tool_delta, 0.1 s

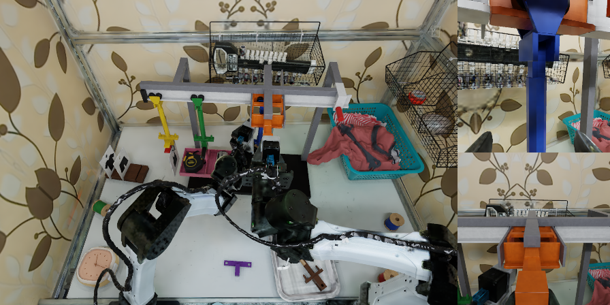R 77 469 394, 9 -14 99, 100 0 -9, 22. L 79 575 556, 46 -32 83, 88 0 -48, 68. Camera 881, -2 78 62, 100 2 0

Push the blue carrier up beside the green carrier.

R500500500500500500494 L482502508499497500459
